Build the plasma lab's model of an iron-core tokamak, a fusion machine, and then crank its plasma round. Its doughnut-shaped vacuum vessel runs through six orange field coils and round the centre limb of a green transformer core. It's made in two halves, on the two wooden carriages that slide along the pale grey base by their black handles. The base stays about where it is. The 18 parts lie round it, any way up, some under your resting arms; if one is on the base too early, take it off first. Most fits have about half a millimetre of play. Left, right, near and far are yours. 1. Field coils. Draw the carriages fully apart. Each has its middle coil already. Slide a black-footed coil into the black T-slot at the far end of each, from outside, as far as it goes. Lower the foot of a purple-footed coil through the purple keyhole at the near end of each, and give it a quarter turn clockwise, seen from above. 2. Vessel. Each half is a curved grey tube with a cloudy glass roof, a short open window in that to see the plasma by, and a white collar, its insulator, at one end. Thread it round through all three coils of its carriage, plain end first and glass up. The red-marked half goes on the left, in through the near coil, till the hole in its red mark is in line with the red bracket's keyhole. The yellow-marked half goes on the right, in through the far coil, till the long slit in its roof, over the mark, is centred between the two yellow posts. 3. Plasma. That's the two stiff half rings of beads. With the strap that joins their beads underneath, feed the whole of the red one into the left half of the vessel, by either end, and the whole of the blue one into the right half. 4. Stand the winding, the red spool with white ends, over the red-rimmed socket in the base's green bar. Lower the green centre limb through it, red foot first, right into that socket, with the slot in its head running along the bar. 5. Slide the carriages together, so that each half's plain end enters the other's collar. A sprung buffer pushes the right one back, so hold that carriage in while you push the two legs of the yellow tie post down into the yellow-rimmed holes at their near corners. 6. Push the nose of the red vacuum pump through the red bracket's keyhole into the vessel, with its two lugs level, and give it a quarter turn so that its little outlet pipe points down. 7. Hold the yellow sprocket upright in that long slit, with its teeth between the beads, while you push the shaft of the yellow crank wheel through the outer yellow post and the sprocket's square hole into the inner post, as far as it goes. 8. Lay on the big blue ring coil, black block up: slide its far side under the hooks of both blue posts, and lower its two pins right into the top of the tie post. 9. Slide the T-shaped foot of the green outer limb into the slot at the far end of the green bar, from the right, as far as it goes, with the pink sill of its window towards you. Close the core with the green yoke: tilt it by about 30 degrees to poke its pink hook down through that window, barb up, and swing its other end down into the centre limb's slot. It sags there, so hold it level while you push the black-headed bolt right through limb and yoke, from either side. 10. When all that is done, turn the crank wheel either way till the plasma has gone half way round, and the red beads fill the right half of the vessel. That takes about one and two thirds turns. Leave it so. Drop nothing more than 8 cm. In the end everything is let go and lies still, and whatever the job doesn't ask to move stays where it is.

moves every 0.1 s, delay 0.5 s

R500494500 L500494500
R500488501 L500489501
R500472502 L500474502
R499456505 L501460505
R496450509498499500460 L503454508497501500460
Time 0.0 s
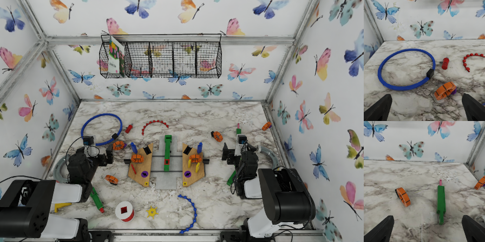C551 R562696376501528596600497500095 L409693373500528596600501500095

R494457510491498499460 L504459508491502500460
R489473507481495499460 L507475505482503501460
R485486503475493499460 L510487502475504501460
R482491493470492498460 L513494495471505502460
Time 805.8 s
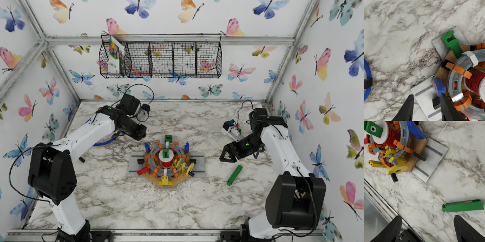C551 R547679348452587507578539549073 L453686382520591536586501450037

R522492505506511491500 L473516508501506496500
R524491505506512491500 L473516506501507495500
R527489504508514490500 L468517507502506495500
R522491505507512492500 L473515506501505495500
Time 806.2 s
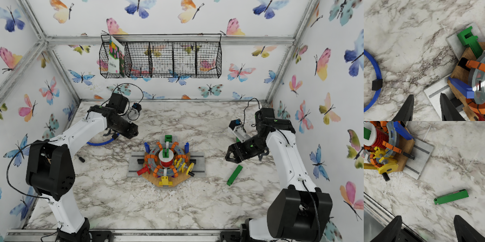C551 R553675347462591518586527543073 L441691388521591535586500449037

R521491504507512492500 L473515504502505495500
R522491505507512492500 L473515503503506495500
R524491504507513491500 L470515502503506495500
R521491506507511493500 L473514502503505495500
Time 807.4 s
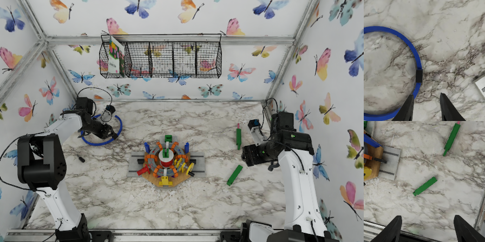C551 R566667343486592537597505523073 L412701394526589538584498446037

R507498510503503498500 L503514500501502496500
R506497511503503498500 L504513500500502496500
R505498510503503499500 L504512501500502496500
R504498508502502499500 L504509500500502496500
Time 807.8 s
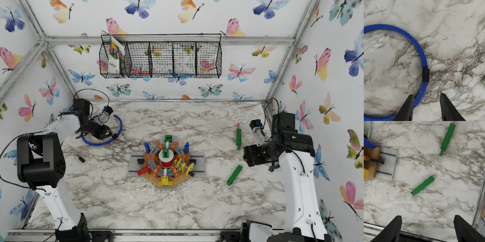C551 R567666342488592537598504521073 L410703395527588539584499446037

R503499506 L504506499501502496500
R501500503 L505503499501502496500
R501499502 L505503498501502496500
L505503497500502496500
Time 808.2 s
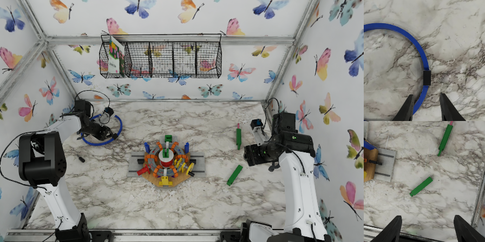C551 R568666343490592539598503520073 L410705396527588539584499445037

L504503497500502496500
L504503497500502496500
L502503498500502497500
L500502499
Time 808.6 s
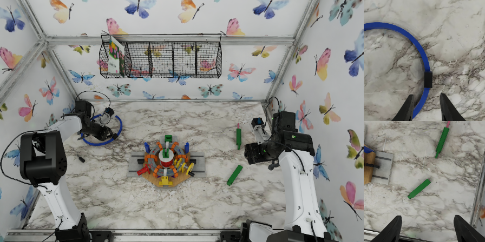C551 R569666345491591540598502518073 L410707397527588539584499445037

hold
L498501500
hold
hold
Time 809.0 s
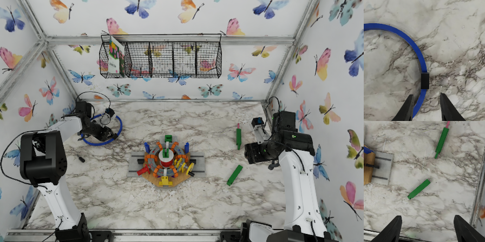C551 R569666345491591540598502518073 L411707396530587539583496444037

hold
hold
hold
L500503501
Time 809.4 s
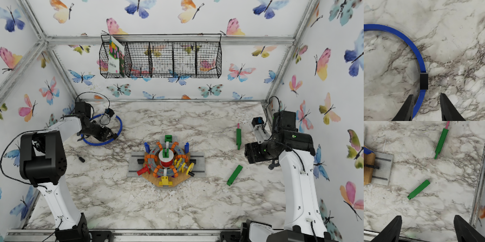C551 R569666345491591540598501518073 L411707396531587539582496443037

L500507503
L501513506
L502516507
L503514508501499501500
L504511508
L505508507
L504507507
L504508506
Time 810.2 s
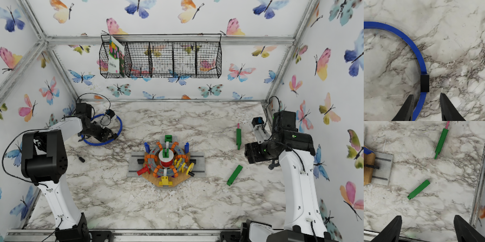C551 R569666345491591540598501518073 L411711397532587538582495443037

L504506504
L505505504
L505505504
L505504504
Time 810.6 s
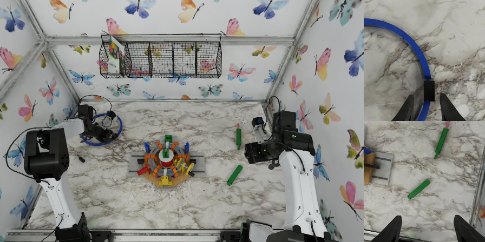C551 R569666345491591540598502518073 L411714398531586539582496443037

L504503502
L504501502
L503500502
L503500502
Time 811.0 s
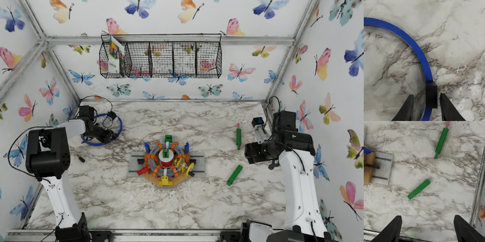C551 R569666345491591540598502518073 L411716399532586540582496444037

L503500501
L503500501
hold
hold
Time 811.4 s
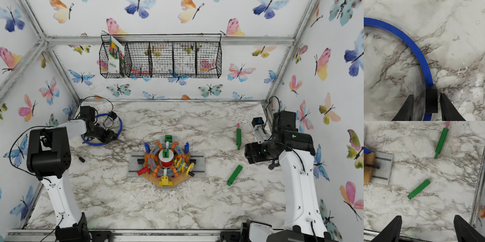C551 R569666345491591540598502518073 L412717400532586540582496444037

hold
hold
L500499500500500500463
L500499500500500500463
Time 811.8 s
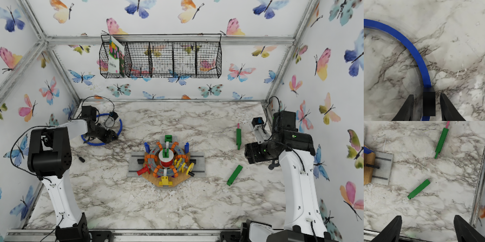C551 R569666345491591540598502518073 L412717400531587539583496444037

L500499500500500500485
L500499500500501500487
L500499500500501500487
L500499500500501500487
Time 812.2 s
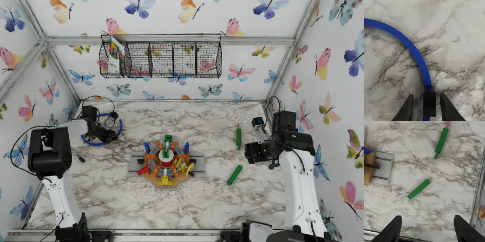C551 R569666345491591540598502518073 L412717400530587540583496445016

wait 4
R497501502500497500500 L500498500
R495502505500495501500 L500496500
R489505511499488502500 L500491500
R485508517498483503500 L500485501
R479510521498478505500 L506476498500501500490
R475511523499474506500 L511467496501503500490
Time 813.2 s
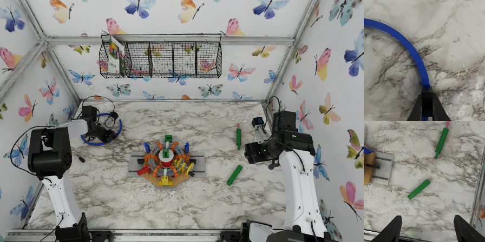C551 R569666345491591540598502518073 L412717400530587540583497445014

R473509521501474506500 L520460491502505500490
R474507520502475506500 L529454488503508500490
R477505516503478505500 L529453488504509500490
R478506516503479506500 L530456486504509500490
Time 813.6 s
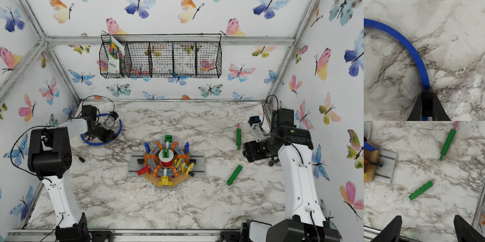C551 R567668349484592535595506529073 L412716399530588537583495444014

R478507515503480506500 L529459482503509500490
R477508515502480506500 L531460479503510499490
R476509514503480507500 L532460476503511499490
R475509513503480507500 L531461473502511499490
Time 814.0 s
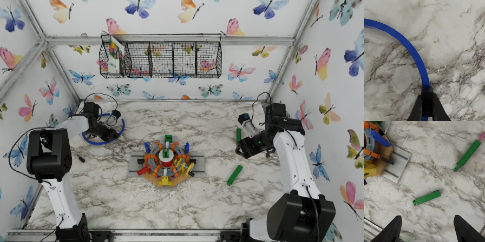C551 R561672355471591528586512550073 L420709395532589533579494439014

R475509513503480508500 L530463471502511499490
R475509513503480508500 L529464469502511499490
R475510512504481509500 L528465467502511498490
R475510511504481509500 L527466465501511498490
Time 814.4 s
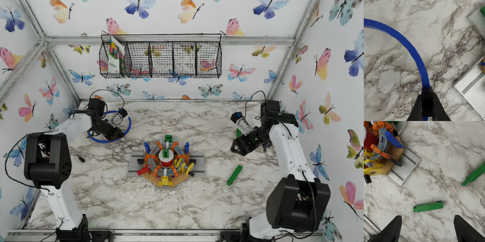C551 R556675360461589523575516565073 L429700389535589529573494432014

R474511510504481510500 L525469462500511498490
R473511511504481510500 L523471460500511499490
R473511510504481510500 L522472459500511499490
R472512509504481511500 L524474458499511498490
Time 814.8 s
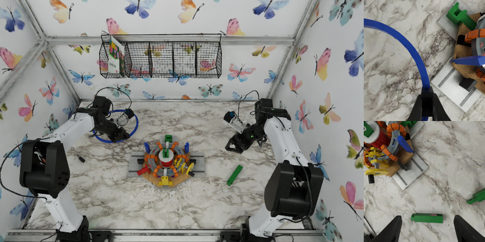C551 R552678364453587518563519575073 L437692382537589526566494425014

R472512508504481512500 L525477458499512498490
R473512506504482512500 L524481460498512498490
R473513506504483512500 L528486462498513497490
R472513505505483513500 L531489465498514496490
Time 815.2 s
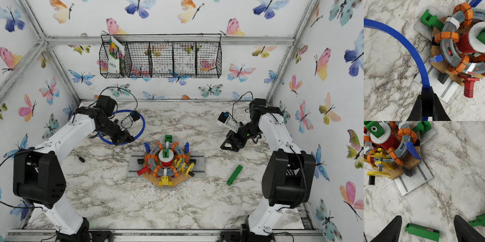C551 R546682368444582512548520585073 L445684372540589521557494418014

R473513505505483513500 L534490467498515496490
R473514504505484514500 L535491468497515495490
R472514504505484514500 L536491469497515495490
R472515503505485514500 L537490471498515494490
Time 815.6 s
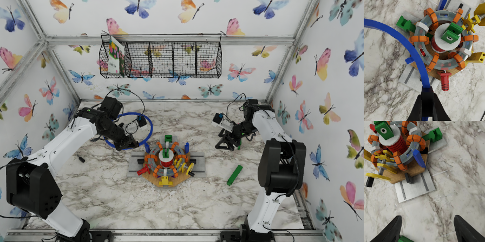C551 R539688373435576504529520594073 L454678360542590513545492411014

R471516502506485515500 L538491470498515494490
R471517501506485516500 L537494469496515494490
R473516501506486515500 L534496470496515495490
R471518501506486517500 L530496473496513495490
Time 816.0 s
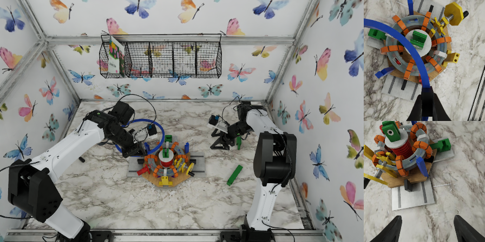C551 R534692376428569499515517597073 L463678351545589503532488406014

R471519500507486517500 L525496476497511496490
R476514497505489515500 L518495483498508496490
R480511495503492512500 L511497490499505496490
R483506495502494511500 L507500495499503497490
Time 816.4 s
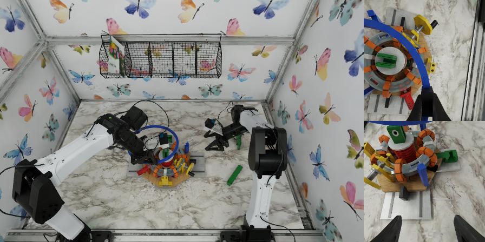C551 R527699378420560492497511599073 L476677340547588491513483402014

R487503496501496508500 L505506497499502497490
R489503495499497506500 L505510498499501497490
R492502493497498504500 L505511498499501497490
R493501493496498504500 L505510498
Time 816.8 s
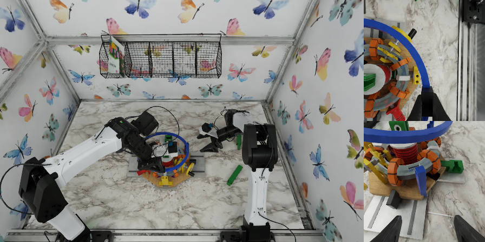C551 R521705380415551486486502599073 L482678334547587485504480402014

R493502493495499503500 L505509499500501497490
R493503492495499503500 L505509498500501497490
R494503491494499502500 L505510498500501497490
R496502492495499501500 L505507498500501497490
